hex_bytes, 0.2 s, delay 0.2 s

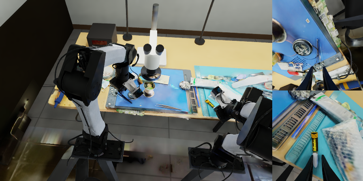R 393 711 441, -10 79 60, 87 -23 44, 22. L -65 667 516, -5 100 4, -69 -1 -72, 26. Camera 722, 0 79 61, 100 0 0

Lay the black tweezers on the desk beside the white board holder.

8467577498DF7FE7DEC458077C48C78537E17FBBBF
